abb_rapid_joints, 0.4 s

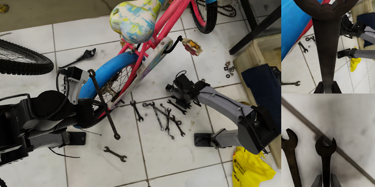R joints 37 96 53 -48 1 -20, 209 -228 15, -1 -1 -100, 83 -55 0, 14. L joints -67 86 133 -94 -2 -67, 121 119 422, 29 -61 -74, -10 -79 61, 13. Camera 64 10 881, 21 -1 -98, 1 -100 1
T_ROB_R: MoveAbsJ [37.0,95.6,53.2,-47.6,0.7,-19.7], vmax, fine, tool0;
T_ROB_R: g_MoveTo 13.7;
T_ROB_L: MoveAbsJ [-67.2,86.0,133.0,-93.8,-1.5,-66.6], vmax, fine, tool0;
T_ROB_L: g_MoveTo 12.8;

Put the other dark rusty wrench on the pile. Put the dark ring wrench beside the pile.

T_ROB_R: g_MoveTo 0.0;
T_ROB_L: MoveAbsJ [-76.2,88.1,126.1,-86.5,-6.1,-76.5], vmax, fine, tool0;
T_ROB_L: g_MoveTo 0.0;
